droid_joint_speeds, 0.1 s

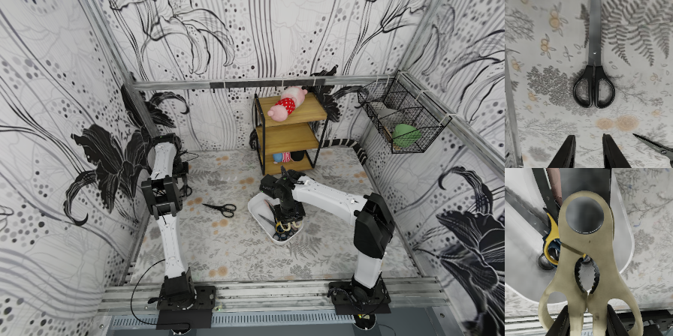R joints 47 107 90 -81 6 41, 226 -83 132, -1 -17 -99, 12 -98 16, 31. L joints 10 143 140 -88 -5 -2, 464 404 102, -2 10 -100, 20 -97 -10, 24. Camera -128 55 874, 65 0 -76, -2 -100 -3

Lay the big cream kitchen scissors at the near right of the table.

[-0.25, -0.60, -0.71, 0.22, -0.14, -0.04, 1.00, 0.00, 0.00, 0.00, 0.00, 0.00, 0.00, 0.74]
